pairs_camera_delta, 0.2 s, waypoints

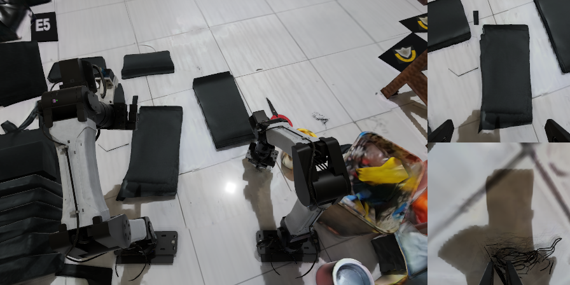R 168 83 936, 0 50 87, 93 33 -19, 14. L -263 -64 691, 2 1 100, 100 1 -2, 95. Camera 876, 0 -50 -87

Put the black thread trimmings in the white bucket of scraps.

R: position x=+1 y=-4 z=-9 rotation rx=-0.4 ry=+0.5 rz=-0.2 grip=-14 | L: position x=+0 y=+0 z=+0
